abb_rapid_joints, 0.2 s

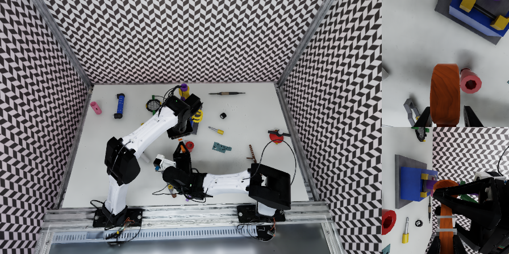R joints 75 100 52 20 70 -66, 255 31 170, 98 3 -17, 17 8 98, 14. L joints -42 118 114 -83 -7 -58, 314 45 155, 11 5 -99, 27 -96 -2, 35. Camera -92 19 943, 49 -3 -87, -3 -100 2
T_ROB_R: MoveAbsJ [74.9,100.4,51.6,19.6,70.3,-66.3], vmax, fine, tool0;
T_ROB_R: g_MoveTo 13.7;
T_ROB_L: MoveAbsJ [-42.0,118.0,114.1,-82.8,-6.7,-58.0], vmax, fine, tool0;
T_ROB_L: g_MoveTo 35.4;

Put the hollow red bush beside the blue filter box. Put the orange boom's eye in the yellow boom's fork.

T_ROB_R: g_MoveTo 0.0;
T_ROB_L: MoveAbsJ [-41.9,117.0,114.4,-82.9,-6.2,-57.9], vmax, fine, tool0;
T_ROB_L: g_MoveTo 36.0;
